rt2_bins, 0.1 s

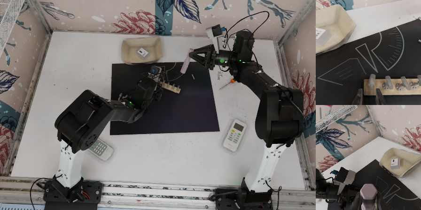R 500 -103 190, 22 96 -15, 84 -26 -47, 19. L 451 31 37, 81 -31 -50, -36 -93 0, 17. Camera -41 17 891, 42 0 -91, 5 -100 2

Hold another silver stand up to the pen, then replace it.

0 128 128 128 128 128 128 237 127 122 125 128 128 128 205
